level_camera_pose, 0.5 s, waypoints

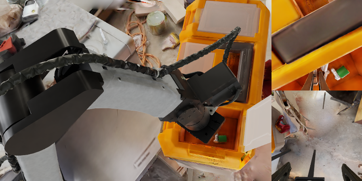R 446 399 100, 20 88 43, 91 0 -41, 93. L 36 738 275, 21 97 15, 73 -6 -68, 12. Camera 713, -14 88 45, 99 16 0
R612600275520588543591500459093 L509684319521597515573494432012

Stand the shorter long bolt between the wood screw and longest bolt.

L509681318519597514573495432000
